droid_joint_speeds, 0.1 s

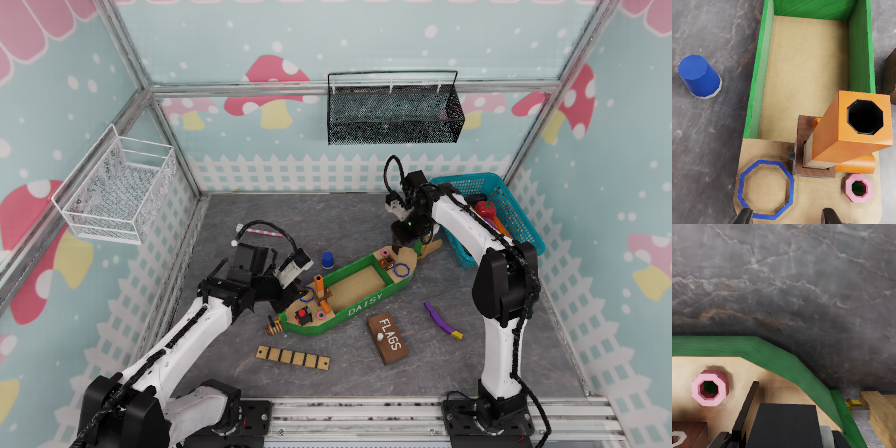R joints 18 120 108 -62 -5 -11, 440 -145 125, 22 16 -96, 50 -87 -3, 43. L joints -18 66 45 -30 26 29, 265 140 157, 39 -59 -70, -83 -56 1, 30. Camera -118 47 886, 63 0 -78, 0 -100 0

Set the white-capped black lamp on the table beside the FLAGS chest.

[-0.08, 0.06, 0.39, -0.36, -0.08, -0.21, 1.00, 0.00, 0.00, 0.00, 0.00, 0.00, 0.00, 0.68]
